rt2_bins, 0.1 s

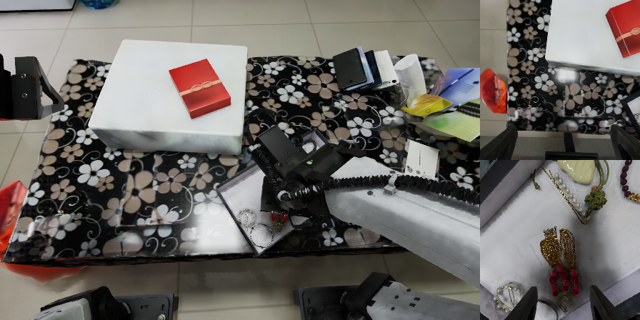R 213 -106 51, 21 -2 -98, -16 -99 -2, 51. L 273 280 313, 45 1 -89, 4 -100 1, 94. Camera 52 0 566, 46 -3 -89, -4 -100 2

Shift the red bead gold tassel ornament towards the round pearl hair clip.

0 128 128 128 128 128 128 114 128 128 128 128 128 128 0
